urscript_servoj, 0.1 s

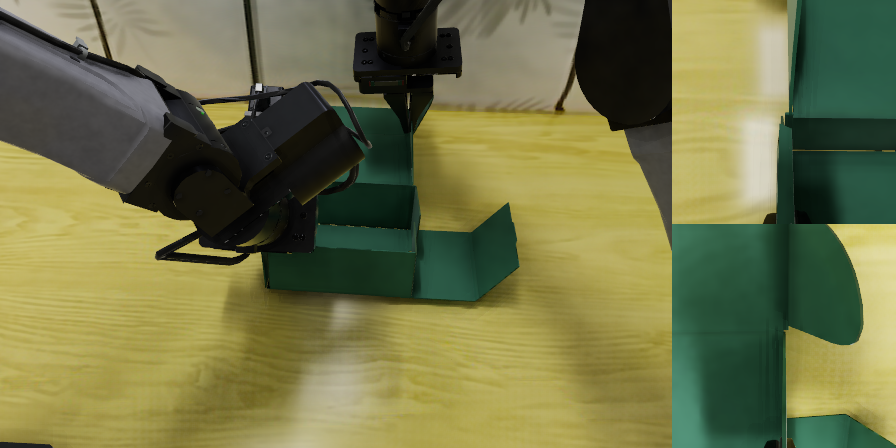R joints 35 133 124 -82 7 35, 376 -72 101, 3 -11 -99, -2 -99 10, 2. L joints -58 97 49 -17 -31 -50, 267 63 55, 64 -3 -77, -2 -100 2, 8. Camera -148 -21 514, 67 3 -75, 5 -100 0
servoj([0.6037, 2.3184, 2.1666, -1.4378, 0.1205, 0.6190]) # right
rq_move(250) # right
servoj([-1.0100, 1.6858, 0.8523, -0.2883, -0.5420, -0.8709]) # left
rq_move(232) # left

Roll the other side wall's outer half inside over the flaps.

servoj([0.5993, 2.3391, 2.1816, -1.4650, 0.0936, 0.6135]) # right
rq_move(204) # right
servoj([-1.0053, 1.7122, 0.8647, -0.3158, -0.5364, -0.8675]) # left
rq_move(255) # left
